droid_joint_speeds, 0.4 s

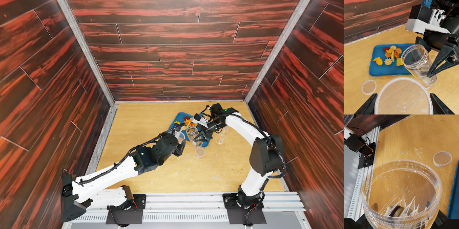R joints 17 103 84 -64 -59 -53, 293 -66 193, -19 83 -52, 91 -5 -40, 64. L joints -61 66 59 -24 -26 -15, 237 30 272, 75 -46 -47, -52 -85 -1, 66. Camera -112 56 881, 64 1 -77, -1 -100 -1

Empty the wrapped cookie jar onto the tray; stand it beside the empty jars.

[-0.15, 0.34, 0.14, 0.10, 0.40, 1.64, 0.46, 0.19, 0.95, -0.01, 0.46, -0.21, -0.56, 0.72]
